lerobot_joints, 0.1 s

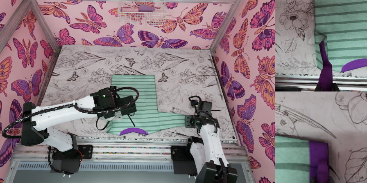R joints -12 42 18 -42 -6 -11, 171 -323 31, 41 1 -91, 1 -100 -1, 11. L joints -72 82 78 -83 -24 -69, 142 96 193, 39 8 -92, -1 -100 -10, 11. Camera -183 -13 926, 52 -1 -86, 1 -100 2
{"right_j1.pos": -12.2, "right_j2.pos": 41.8, "right_j3.pos": 18.0, "right_j4.pos": -41.7, "right_j5.pos": -6.1, "right_j6.pos": -11.1, "right_grip.pos": 12, "left_j1.pos": -71.7, "left_j2.pos": 82.3, "left_j3.pos": 77.5, "left_j4.pos": -82.8, "left_j5.pos": -24.0, "left_j6.pos": -69.1, "left_grip.pos": 12}

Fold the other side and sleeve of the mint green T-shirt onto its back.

{"right_j1.pos": -12.2, "right_j2.pos": 41.8, "right_j3.pos": 18.0, "right_j4.pos": -41.7, "right_j5.pos": -6.1, "right_j6.pos": -11.1, "right_grip.pos": 0, "left_j1.pos": -74.8, "left_j2.pos": 94.9, "left_j3.pos": 85.0, "left_j4.pos": -84.5, "left_j5.pos": -27.0, "left_j6.pos": -73.6, "left_grip.pos": 0}
